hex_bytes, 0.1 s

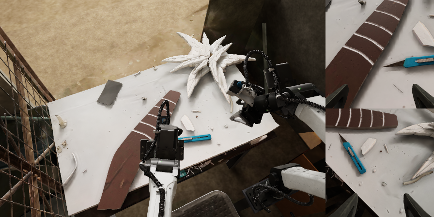R 255 719 404, -53 81 26, 45 1 89, 68. L -7 784 303, -8 80 60, 100 9 2, 94. Camera 873, 0 87 50, 100 0 0

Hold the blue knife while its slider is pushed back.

7DF7DF8498448087CA4877D78358387ED80381C000
